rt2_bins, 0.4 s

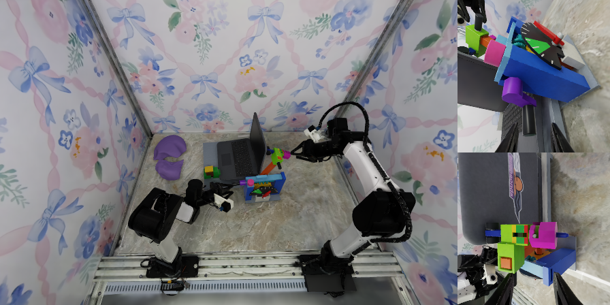R 383 -214 251, 33 64 -69, 4 -74 -67, 43. L 292 72 109, 40 -89 -22, -48 -1 -88, 33. Camera -116 85 900, 62 -1 -78, -1 -100 0

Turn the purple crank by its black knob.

0 128 128 128 128 128 128 136 132 124 127 128 128 128 161
